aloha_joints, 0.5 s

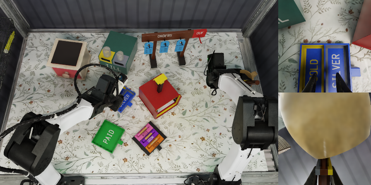R joints -1 114 72 -30 70 -81, 390 -465 126, 10 -93 -34, 89 -7 45, 17. L joints -30 104 56 -8 4 5, 366 81 40, 45 -34 -83, -60 -80 0, 30. Camera 1 2 928, 40 -1 -92, -1 -100 1
[-0.530, 1.811, 0.981, -0.139, 0.063, 0.095, 0.33, -0.025, 1.982, 1.263, -0.528, 1.216, -1.414, 0.19]

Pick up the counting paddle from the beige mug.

[-0.544, 1.860, 0.979, -0.106, 0.047, 0.080, 0.00, -0.132, 1.900, 1.580, -0.972, 0.935, -1.451, 0.00]
